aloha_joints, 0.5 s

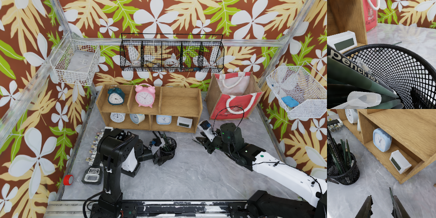R joints 34 66 39 -6 -6 -12, 291 -89 166, 63 56 -55, 71 -70 11, 30. L joints -20 117 20 81 48 12, 282 66 47, 34 -92 -19, -94 -35 1, 83. Camera -124 97 872, 64 -1 -77, 0 -100 1
[-0.357, 2.049, 0.347, 1.414, 0.833, 0.212, 0.89, 0.585, 1.144, 0.680, -0.104, -0.109, -0.208, 0.32]

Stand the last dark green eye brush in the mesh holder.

[-0.357, 2.049, 0.347, 1.414, 0.833, 0.212, 0.83, 0.331, 1.313, 0.940, -0.571, -0.220, -0.549, 0.33]
